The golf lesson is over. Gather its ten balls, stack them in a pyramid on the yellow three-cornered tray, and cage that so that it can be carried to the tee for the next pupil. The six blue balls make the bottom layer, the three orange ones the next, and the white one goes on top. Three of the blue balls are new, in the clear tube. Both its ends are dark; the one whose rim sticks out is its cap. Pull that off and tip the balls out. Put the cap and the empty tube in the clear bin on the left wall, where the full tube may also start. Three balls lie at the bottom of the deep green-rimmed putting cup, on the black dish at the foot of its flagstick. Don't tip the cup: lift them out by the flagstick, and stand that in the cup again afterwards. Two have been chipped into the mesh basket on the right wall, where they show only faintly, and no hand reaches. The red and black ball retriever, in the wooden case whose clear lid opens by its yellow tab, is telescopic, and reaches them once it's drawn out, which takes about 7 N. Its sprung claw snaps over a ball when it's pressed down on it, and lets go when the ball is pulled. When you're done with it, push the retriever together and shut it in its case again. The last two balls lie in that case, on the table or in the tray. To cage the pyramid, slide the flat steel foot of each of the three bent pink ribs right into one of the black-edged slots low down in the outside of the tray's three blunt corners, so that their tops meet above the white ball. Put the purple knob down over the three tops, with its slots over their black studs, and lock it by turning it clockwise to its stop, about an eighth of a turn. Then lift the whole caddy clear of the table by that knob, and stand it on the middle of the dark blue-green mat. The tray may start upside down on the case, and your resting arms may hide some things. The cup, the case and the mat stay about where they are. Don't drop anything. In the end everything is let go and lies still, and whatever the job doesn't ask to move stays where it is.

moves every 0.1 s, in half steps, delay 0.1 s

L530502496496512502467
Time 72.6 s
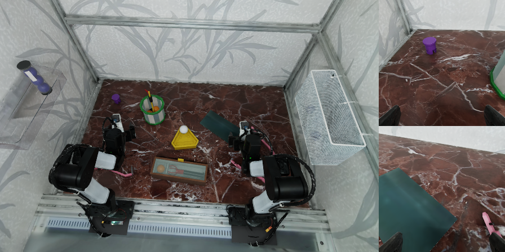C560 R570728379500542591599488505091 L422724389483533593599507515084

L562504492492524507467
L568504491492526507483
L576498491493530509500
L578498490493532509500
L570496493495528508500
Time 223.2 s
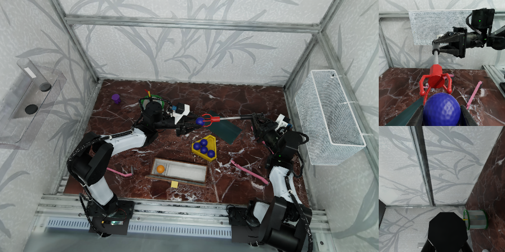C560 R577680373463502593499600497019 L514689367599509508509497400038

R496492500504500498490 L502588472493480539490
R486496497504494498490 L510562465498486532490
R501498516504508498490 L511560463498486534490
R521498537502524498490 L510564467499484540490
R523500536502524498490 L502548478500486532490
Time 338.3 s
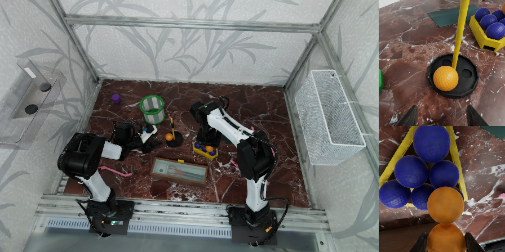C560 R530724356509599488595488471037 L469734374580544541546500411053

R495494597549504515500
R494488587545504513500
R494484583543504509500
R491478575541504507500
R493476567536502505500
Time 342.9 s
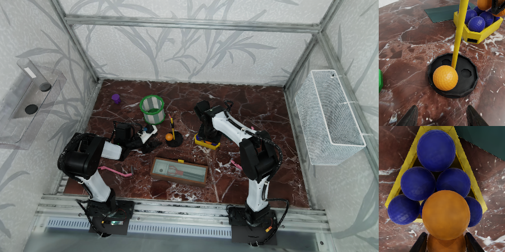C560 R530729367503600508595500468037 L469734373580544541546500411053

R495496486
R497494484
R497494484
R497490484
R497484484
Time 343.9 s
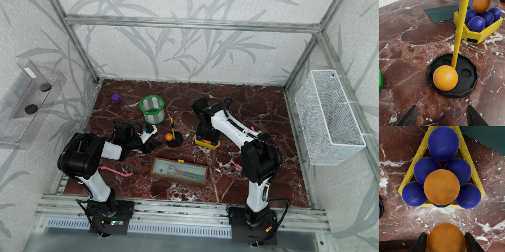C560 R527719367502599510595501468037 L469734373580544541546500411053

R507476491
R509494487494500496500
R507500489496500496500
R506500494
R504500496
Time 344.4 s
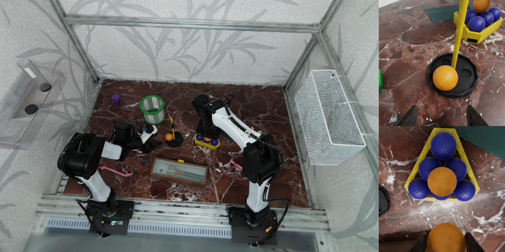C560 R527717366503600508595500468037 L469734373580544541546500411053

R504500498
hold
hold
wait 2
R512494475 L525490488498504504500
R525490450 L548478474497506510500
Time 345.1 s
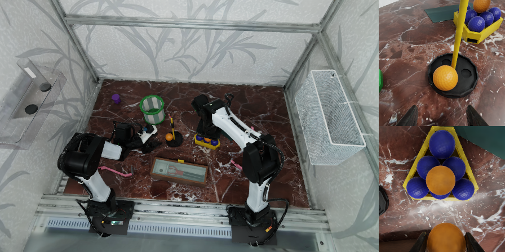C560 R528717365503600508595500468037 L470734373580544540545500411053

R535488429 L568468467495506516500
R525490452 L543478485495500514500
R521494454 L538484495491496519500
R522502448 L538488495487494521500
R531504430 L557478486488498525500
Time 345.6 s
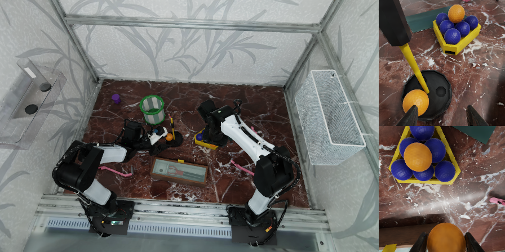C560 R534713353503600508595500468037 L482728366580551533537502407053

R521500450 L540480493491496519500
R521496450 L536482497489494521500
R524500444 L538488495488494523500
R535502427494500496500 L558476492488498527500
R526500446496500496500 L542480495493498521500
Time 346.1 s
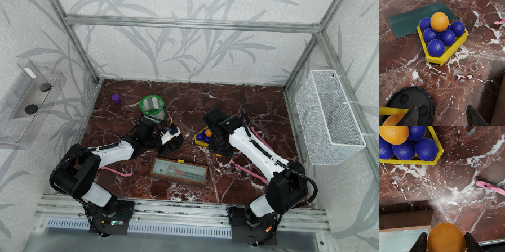C560 R539710341502600510595501468037 L496721361576559526531502405053

R526500446496500496500 L538488505492494523500
R528504438494500494500 L541502509488494527500
R535504423494500494500 L559494516486496531500
R528502444494500494500 L570494525490500529500
R518506469494502494500 L563504536490500531500
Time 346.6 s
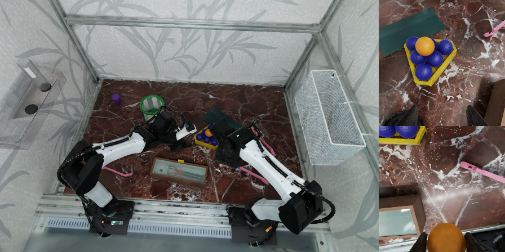C560 R545707329501599511595503469037 L510714362571567522527503404053

R507512489494502494500 L551520538488500531500
R504516496494502494500 L528528528490500527500
R504516496494500494500 L516530525492502525500
R504516496494500494500 L508532526494504523500
R502516498494500494500 L514528533497504518500
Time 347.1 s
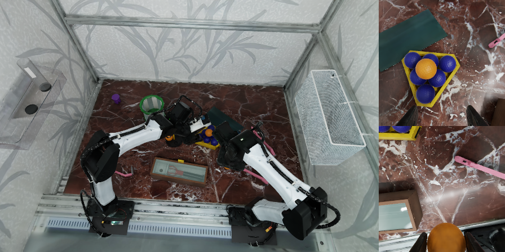C560 R545708328502600509595501468037 L520714369563576516525500403053

R502510498 L510528533499504516500
R500506500 L506526528499504516500
L506522526499504514500
L506520524499504512500
L504522522499504512500
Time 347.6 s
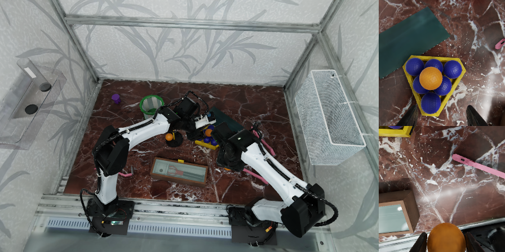C560 R546709328504600507595499468037 L523716372560579513522500402053

L504524522499502512500
L502524522499502512500
L499522518499502510500
L495520516501500510500
L493518513501500508500
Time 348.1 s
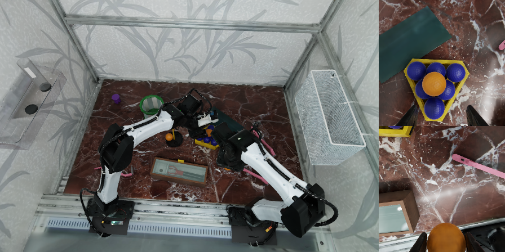C560 R546709328504600507595499468037 L525716373558581512520500402053

L493518515501500508500
L495516514500498506500
L495516514500498506500
L495516512
L493512511
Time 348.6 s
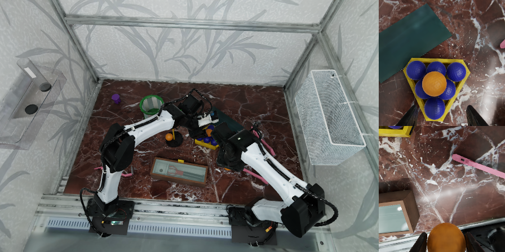C560 R546709328504600507595499468037 L525718374557582511519500402053

L495504508
L496498506
L500496504
hold
hold
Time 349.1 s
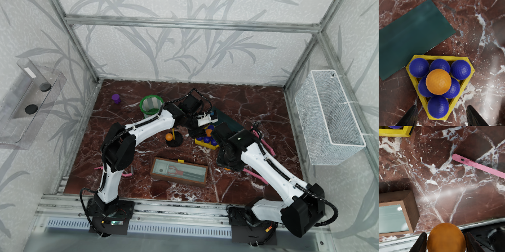C560 R546709328504600507595499468037 L524718375556582512520501402053

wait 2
L510518505
L521532509
L527540512
L527536512
L527520508
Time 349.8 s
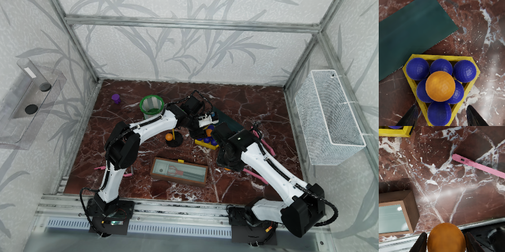C560 R546709328504600507595499468037 L525726377553584510520499402053

L527506508506500494500
L527502506506500494500
L527504506506500494500
L526508502
L526510500
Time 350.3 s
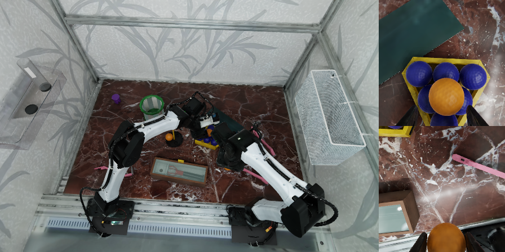C560 R546709328504600507595499468037 L527728378554583512520500402053

L528510498
L524504498
L520498499
L518496499
L516496497
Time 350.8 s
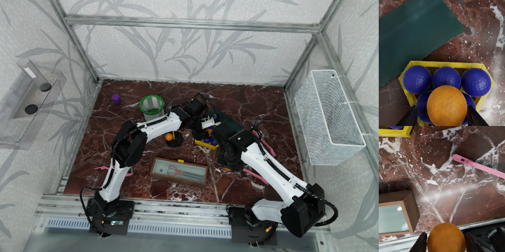C560 R546709328504600507595499468037 L528730379554583512520501402053

L516496497
L514496497
L512498497
L508498497
L504500500
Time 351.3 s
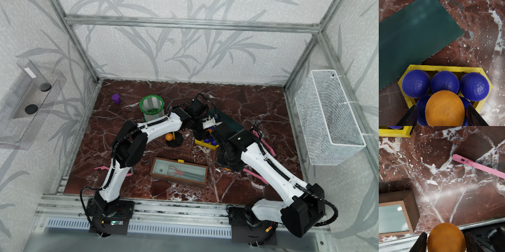C560 R546709328504600507595499468037 L530730378556582513520501402053

hold
hold
hold
L500502498498500500495
L500502500498500500495
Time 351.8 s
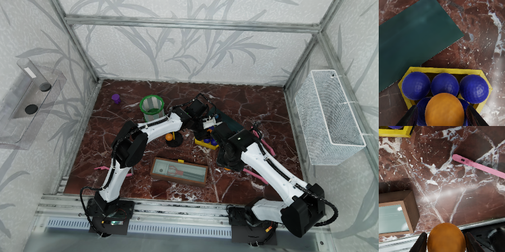C560 R546709328504600507595499468037 L531730378556582513521501402051

L500502500498502500490
L500500498500502500490
L498498498500502500490
L498498498500502500490
L496498498500500500490
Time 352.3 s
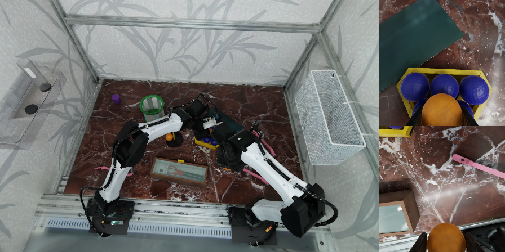C560 R546709328504600507595499468037 L531730378556582512520501402038

L498498498500500500495
L498498498500500500495
L494488498500500502495
L490480497500502502505
L480480495
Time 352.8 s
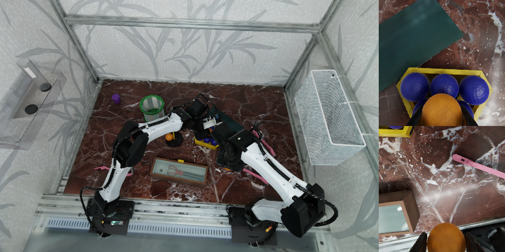C560 R546709328504600507595499468037 L531730378556582512520501402038

L473480494
L474480496
L470482494
L470484496
L470486494
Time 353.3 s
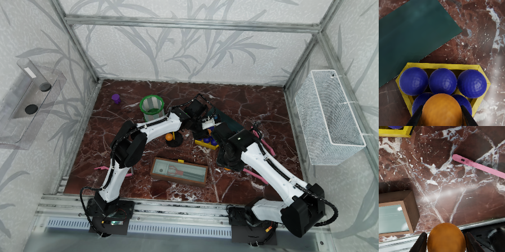C560 R546709328504600507595499468037 L528730377555583512519501402038

L476492496
L482498497
L488502497
L488502497
L486502497
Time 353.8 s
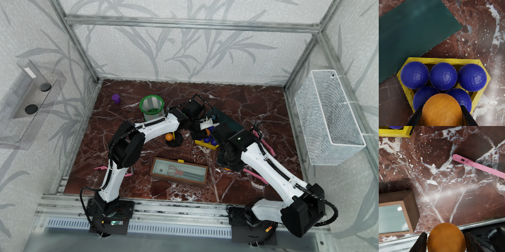C560 R546709328504600507595499468037 L527730377556582512519501402038

L486500497
L486502497
L484500497
L486500497
L486500497
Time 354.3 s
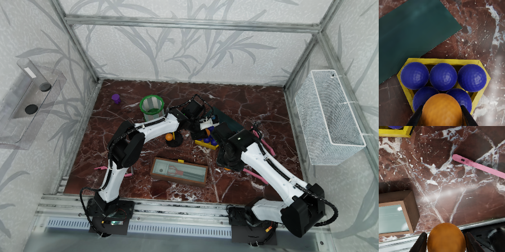C560 R546709328504600507595499468037 L527730377556582512519501402038

L488500497
L492500499
L494500498
hold
hold
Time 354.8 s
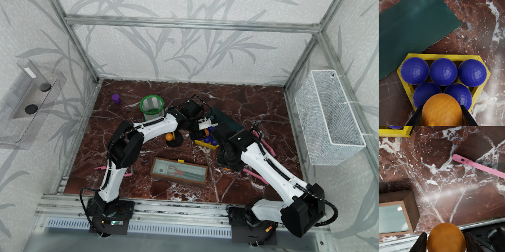C560 R546709328504600507595499468037 L525730377556582512519501402038

hold
hold
hold
hold
hold
L502498500500500498514
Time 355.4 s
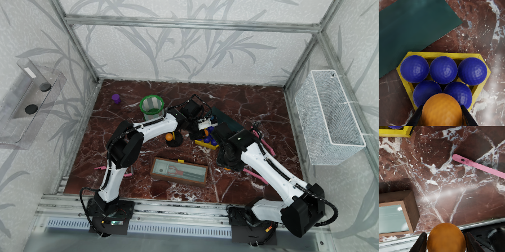C560 R546709328504600507595499468037 L525730377555583511519501402038

L502498500500500498508
L504496502
L506492504
L506490504
L506492506
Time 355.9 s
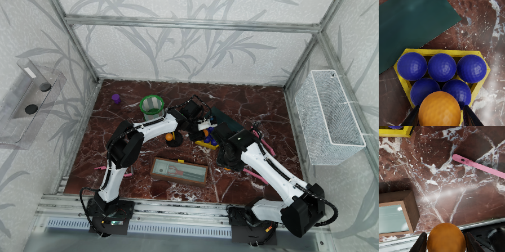C560 R546709328504600507595499468037 L524731376554583511519500402046

L506492506
L506468504
L506444504
R494504525506488502500 L498416504504498494500
R487508549510476501500 L490398507503498492500
R484510561512470501500 L484406503501498492500
R483510571514466501500 L471416508503498488500
R482504580518462503500 L459430509503498484500
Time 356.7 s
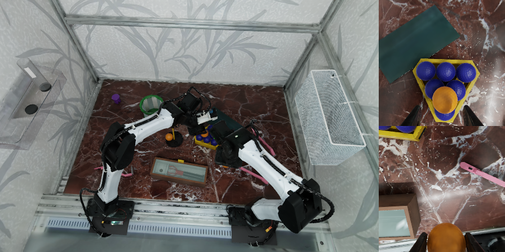C560 R544712334503600509598499479037 L523714378559579515521503402046

R480500582518462503500 L452438507505498480500
R478496588520460505500 L444444506506498477500
R476492592522460504500 L444446506508500475500
R476492590522460504500 L446446506510500473500
R474492588522460504500 L444446506512500473500
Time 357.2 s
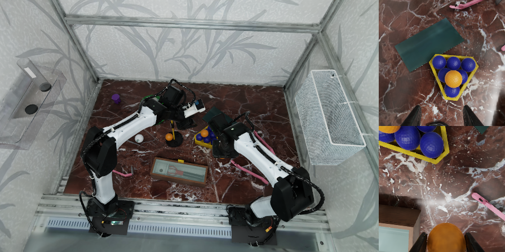C560 R541715346500599516600500500037 L510702380567571521527503404046

R474494590523460506500 L444446504512498473500
R474494588523460506500 L444448502514500475500
R473492592521458507500 L440454500514498475500
R469492592521456509500 L436462497516498473500
R468490590521458509500 L437468494514498475500
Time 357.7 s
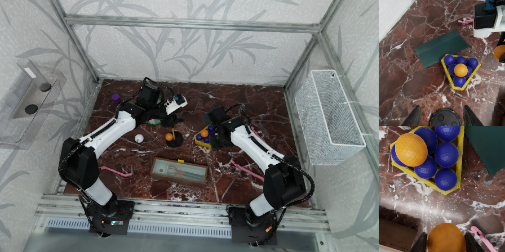C560 R538718359496598522597499522037 L494693380575559530533506406046

R470496586521460509500 L437488494514496475500
R470500582521462509500 L439504494512496477500
R473500574519466509500 L449516494511496479500
R478498556517476507500 L462534497507498483500
R481494541515484507500 L472546498505498484500
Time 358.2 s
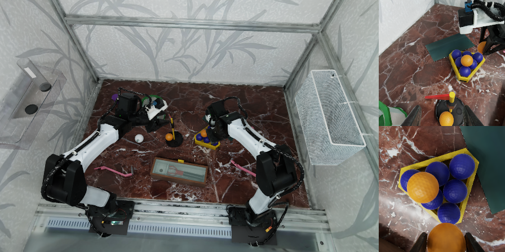C560 R536723369490596526591498541037 L480695378578549538540507409046

R484494531513490507500 L472560496501496486500
R488500525509494507500 L478570496499498488500
R489508519507496508500 L486568499501498490500
R491514515504496506500 L494570502501500490500
R495512510502496506500 L498552506501500492500
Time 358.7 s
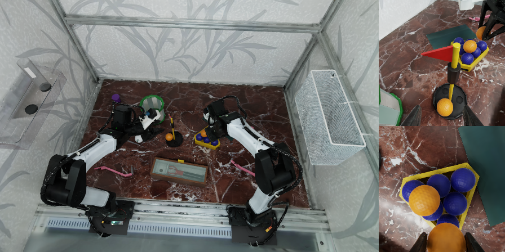C560 R534723372488595529590498543037 L474711375579546540544503410046

R495514510502496506500 L494560504499500492500
R495514510502498506500 L492562501501500492500
R495518510502498506500 L488576497500500494500
R495514512502498506500 L492562497
R495512512502498506500 L494546500502502494500
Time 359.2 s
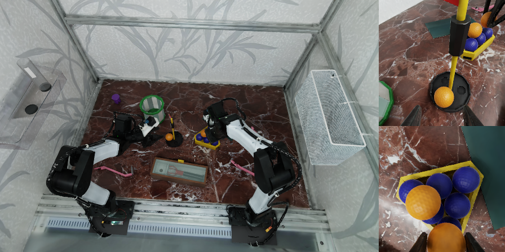C560 R534726371488595529590498544037 L471723374579546540545500411046

R495510512504498506500 L496536502506502494500
R495510510502498506500 L494542498504502496500
R497510510 L496544494
R495506512 L498534496
R497506510 L498528498
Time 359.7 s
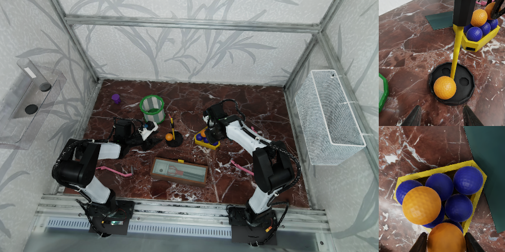C560 R534728372488595529590498544037 L470729374579544542546501411046

R497506510 L498528496500504496500
R497506508 L496530494
R497506510 L497532492
R497508508 L497532490
R497506508 L499524492
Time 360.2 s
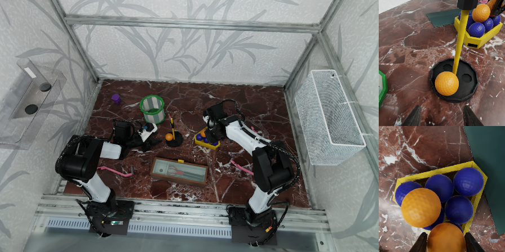C560 R534728372488595530590498544037 L469732374580543542546501411046

R498506506 L500520494
R498506506 L502516494
R498506506 L501518492
R498506506 L499518492
R500504502 L499520492
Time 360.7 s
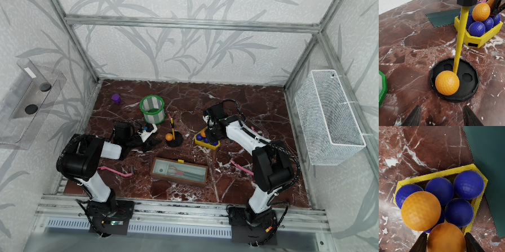C560 R533728373485594531590500544037 L469733374580542541545501411046

L499516492
L500510494
L502502498
R502502498
hold
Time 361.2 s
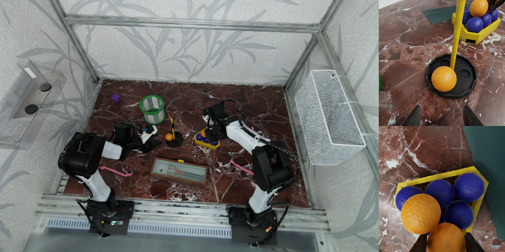C560 R533729373485594531589500545037 L469734373581543540544500410046

hold
hold
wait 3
R502502498500500498514 L500500500498498500508
R500502498500500498507 L500500500498498500508
L500500500498498500505
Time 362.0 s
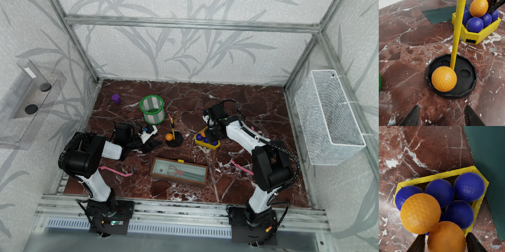C560 R534730373486595529589500545046 L469734373581543540544500410053

R500496502
R498494504
R498494504
R498494504
R498476504 L525510510
R498462504 L545518517
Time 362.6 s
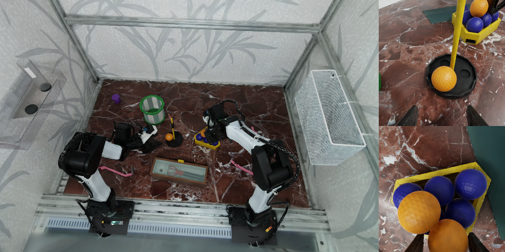C560 R534730373486595529590500545045 L469735373581543541545500411053

R498452506 L556522524
R497452510 L540508529
R497444510506500504500 L525494536510494497500
R499440508506500504500 L519490535510496497500
R497434508506500504500 L518494529508496499500
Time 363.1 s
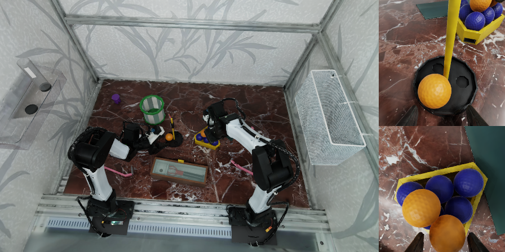C560 R534727372487596526589500545045 L477740375581545539545498411053

R497434510508500503500 L520494525506498500500
R499440508508500503500 L518494521506498500500
R498448506506500504500 L514496521506498498500
R498450504506500504500 L513498519
R498448506506500504500 L513498519
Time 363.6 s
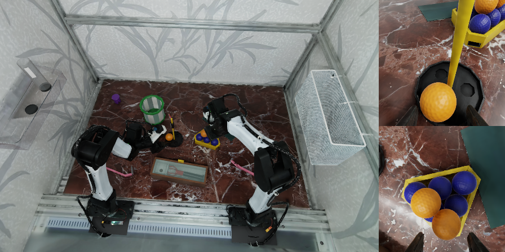C560 R534721372487595527589500545044 L479740376580544540545498411053

R499448508508500503500 L515498517
R499452508508500503500 L511498515
R499458508508500503500 L509498513
R499462508508500503500 L505498512
R499464508508500503500 L505498512
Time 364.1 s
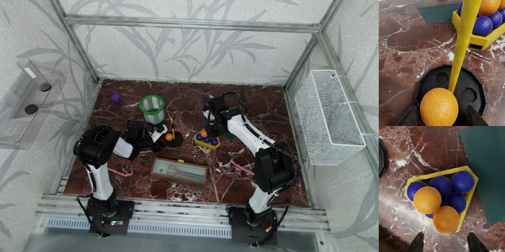C560 R534719372487596526589500545044 L480740377581543540545499411053

R497464510510500503500 L505498512
R497464510510500503500 L505498512
R497468510508500503500 L505498510
R498478506506500504500 L502498506
R500492502 L502498504
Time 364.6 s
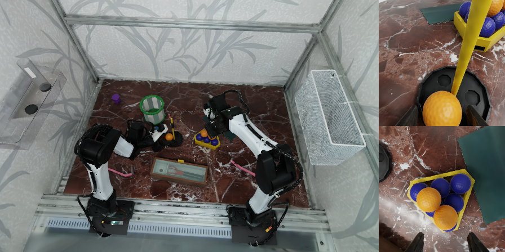C560 R534714374485594530589499545044 L481740378580543541546499411053

R502504498
R502506498
R502506498
R502506498
R500506498
R500506498
R500506498
R500506498
R500506498
R500506498 L500500500500502500495
R500506498 L500500498500502500495
L500500498500502500490
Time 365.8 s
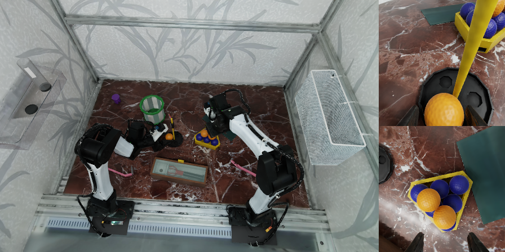C560 R534714373486594530590499545044 L481740379580543541546500411049

L500502496498500500490
L500502496498500500490
L500502498498500500490
L500502496498500500490
L500502496498500500495
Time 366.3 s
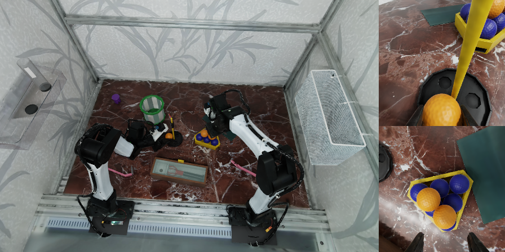C560 R534714373486594530590499545044 L481740379580543541546500411038

L500502498500500500495
R508472499 L500494498500500500495
R518444497 L500486498500500502505
R526416494 L500478496
R520416497 L500478498
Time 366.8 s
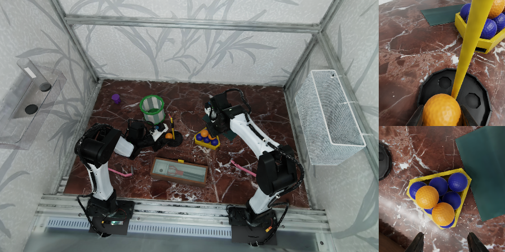C560 R536711374487595530590499544044 L481740378580543541546499411038

R529416488 L498468498500500500500
R539420479 L496460498
R551414478 L494452496500500500500
R539430479 L494456498
R548448474 L485462487498500504500
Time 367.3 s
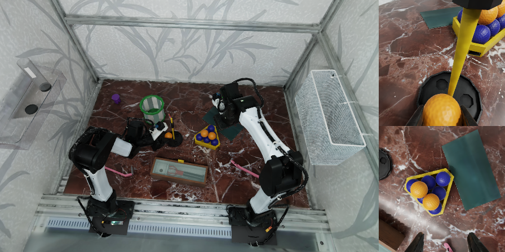C560 R544697374487594532591498542044 L481734377580544540545499411038

R560466468496494500500 L476468476492498507500
R578472468498494500500 L468464468491496509500
R560476474498494500500 L468474472493494509500
R558484470498492500500 L486488469487490513500
R560492468496490502500 L504498468483486519500
